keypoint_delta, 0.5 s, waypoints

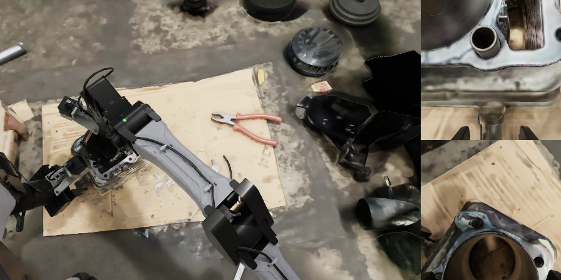R -263 699 318, -59 78 21, 36 1 93, 92. L -326 774 225, 39 81 44, 60 14 -79, 42. Camera 821, 0 91 40, 100 0 0

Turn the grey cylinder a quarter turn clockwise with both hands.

R500513501497499503499498502 L499512501493502507498500499
